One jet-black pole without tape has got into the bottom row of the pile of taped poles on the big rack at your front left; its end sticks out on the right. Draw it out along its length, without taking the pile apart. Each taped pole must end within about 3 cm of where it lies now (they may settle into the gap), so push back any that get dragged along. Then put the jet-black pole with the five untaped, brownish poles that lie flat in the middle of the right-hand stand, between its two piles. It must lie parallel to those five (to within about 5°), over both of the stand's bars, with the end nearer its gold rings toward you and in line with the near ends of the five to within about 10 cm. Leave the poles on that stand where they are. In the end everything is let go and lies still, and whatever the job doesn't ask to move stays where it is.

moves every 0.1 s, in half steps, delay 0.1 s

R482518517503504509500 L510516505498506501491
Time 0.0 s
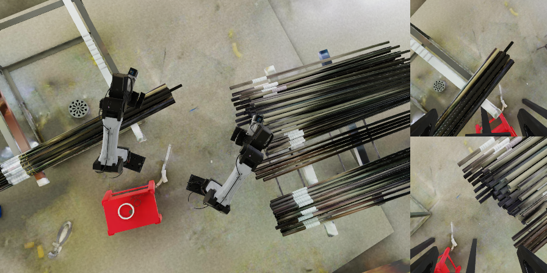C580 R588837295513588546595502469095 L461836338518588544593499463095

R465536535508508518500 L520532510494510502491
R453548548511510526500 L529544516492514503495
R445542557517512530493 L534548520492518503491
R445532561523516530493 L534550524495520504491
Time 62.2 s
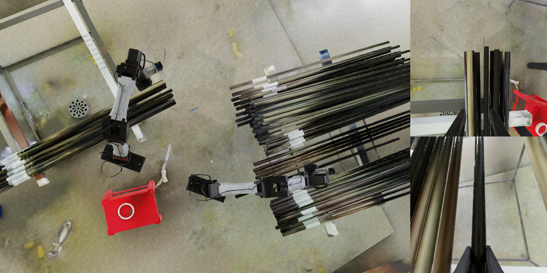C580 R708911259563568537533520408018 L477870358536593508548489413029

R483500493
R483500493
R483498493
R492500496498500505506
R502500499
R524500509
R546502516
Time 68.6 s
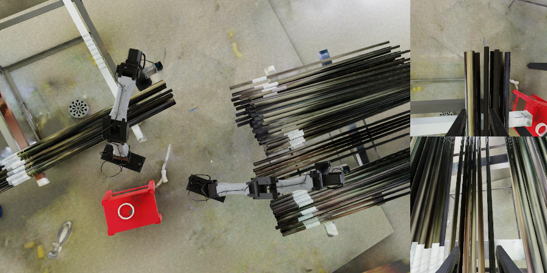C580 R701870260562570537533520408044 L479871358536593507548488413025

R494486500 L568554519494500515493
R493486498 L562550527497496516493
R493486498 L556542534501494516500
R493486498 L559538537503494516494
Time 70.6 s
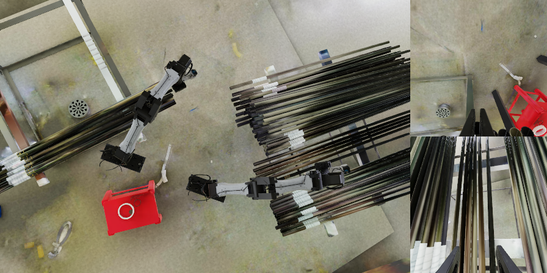C580 R700868260562569537533520408044 L512915363507599490548488413008

L473486496507500502500
L477474501511500501500
L477464506512500498500
L475468508510500499500
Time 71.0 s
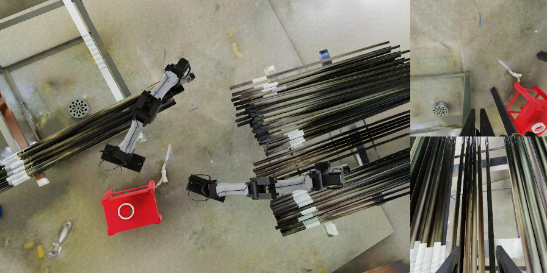C580 R700868260562569537533519408044 L509917360506599489548488413008

L477474508509500501500
L484476510509502501500
L488478508507502502500
L491476510507502502500
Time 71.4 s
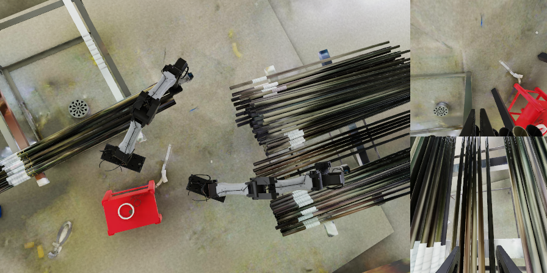C580 R700868260562569537533519408044 L508916360507599491549488413008

L496474512505502502500
L506464519507502502500
L519452525507502502500
L519438525508500497500
L510436518506500498500
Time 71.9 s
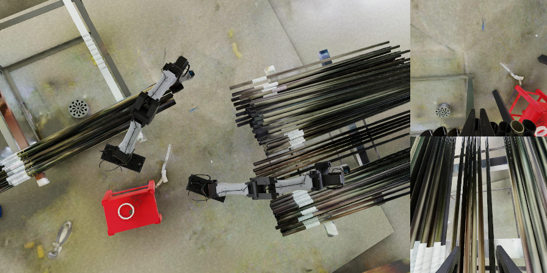C580 R700868260562569537533519408044 L510911364509599494548490413008

L489430498502498495507
L476410491505498490507
L456388490509498482517
L437372488512498479513
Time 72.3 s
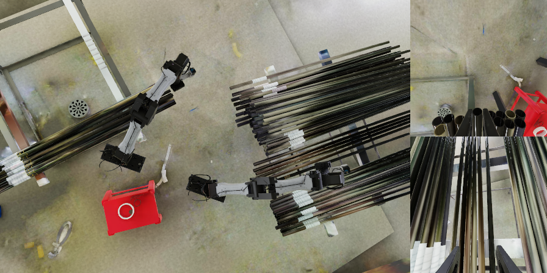C580 R700868260562569537533519408044 L509902364513599496549490413020

L416374489511498477520
L410386484510500480514
L439426483506504485507
L473458484501508491500
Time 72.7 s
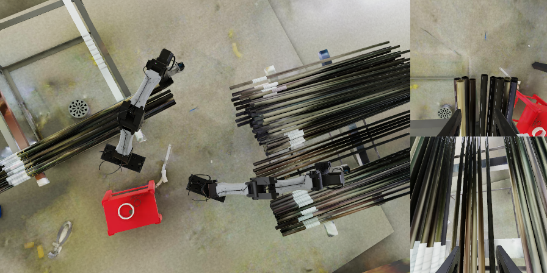C580 R700868260562569537533519408044 L494885364523597503552490415039

L497482486499508496500
L507492485499508498500
L505492490499506498500
L503492490
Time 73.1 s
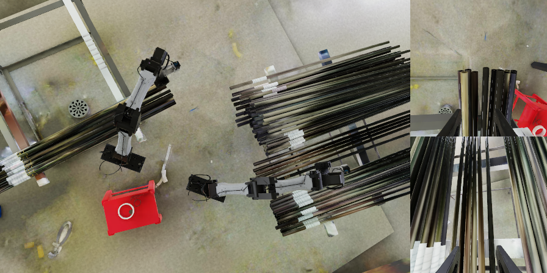C580 R700868260562569537533519408044 L494884363524597502551490414039

L503490490
L502490493
L502490493
L502490493
L502490493
L502490493
L502490493
L502490493
L502490493
L502490495
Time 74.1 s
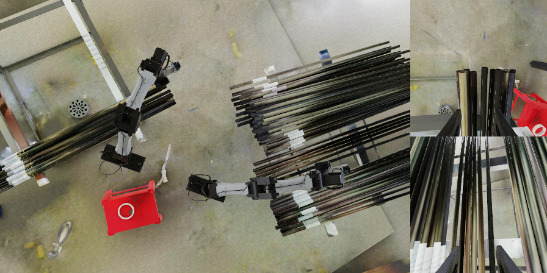C580 R700868260562569537533519408044 L494884362524597501550489414039

L501490497
L502490499
L502490499
L502490499
L502490499
L502490499
L502490499
L502490499
L502490499
L502490499
L500492500
L500494500
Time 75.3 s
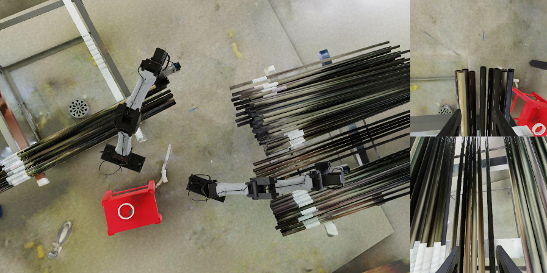C580 R700868260562569537533519408044 L494883362525597502549489413039

hold
hold
hold
hold
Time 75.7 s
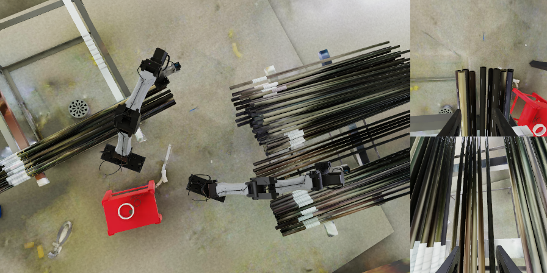C580 R700868260562569537533519408044 L494882362525597502549489413039

hold
hold
hold
hold
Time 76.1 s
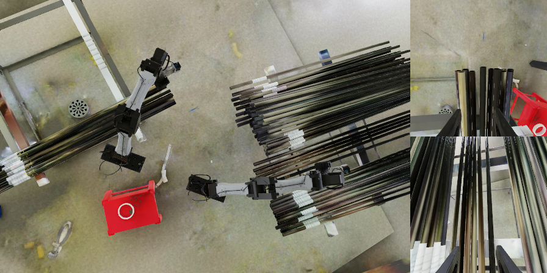C580 R700868260562569537533519408044 L494883362525597502549489413039

done
